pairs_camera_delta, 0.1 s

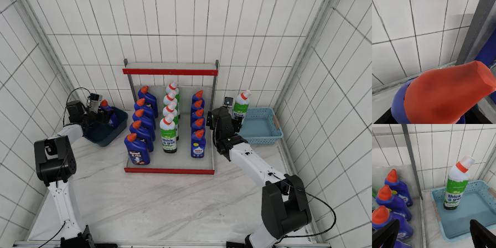R 166 -38 878, 22 -48 85, 97 19 -15, 91. L -412 -75 1067, 40 -41 82, 91 30 -30, 67. Camera 900, 0 -65 -76

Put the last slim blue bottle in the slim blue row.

R: position x=+21 y=-22 z=+15 rotation rx=+1.2 ry=-2.2 rz=-1.8 grip=+1 | L: grip=-41
